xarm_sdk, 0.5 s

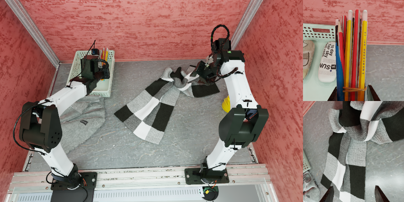R 417 -279 225, 37 31 -88, -37 -82 -44, 53. L 533 189 184, 85 -9 -53, -6 -100 8, 36. Camera -83 -43 868, 51 -2 -86, -4 -100 0
right.set_servo_cartesian([417.0, -278.9, 225.1, -153.1, -10.5, -29.8])
right.set_gripper_position(476)
left.set_servo_cartesian([532.8, 189.4, 184.4, 171.8, -58.0, 3.5])
left.set_gripper_position(325)

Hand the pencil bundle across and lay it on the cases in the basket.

right.set_servo_cartesian([384.4, -404.1, 196.4, -164.6, -12.3, -46.9])
right.set_gripper_position(426)
left.set_servo_cartesian([594.8, 289.6, 102.2, 179.7, -44.6, -0.9])
left.set_gripper_position(271)
